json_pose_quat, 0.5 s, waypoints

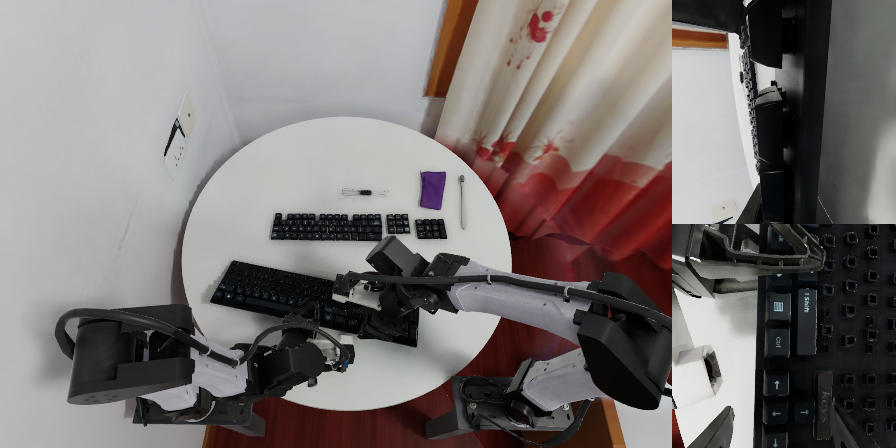R 148 -15 73, -7 50 -87, 97 -17 -17, 61. L 175 89 46, 84 -33 -42, -42 9 -90, 23. Camera -105 40 871, 51 1 -86, 1 -100 0
{"right": {"position": [0.148, -0.015, 0.073], "rotation": [0.222, -0.753, -0.605, -0.133], "gripper": 0.061}, "left": {"position": [0.175, 0.089, 0.046], "rotation": [0.288, -0.498, 0.681, -0.453], "gripper": 0.023}}

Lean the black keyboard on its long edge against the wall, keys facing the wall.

{"right": {"position": [0.177, -0.063, 0.134], "rotation": [0.207, -0.786, -0.564, -0.146], "gripper": 0.062}, "left": {"position": [0.180, 0.092, 0.078], "rotation": [0.265, -0.518, 0.690, -0.431], "gripper": 0.000}}
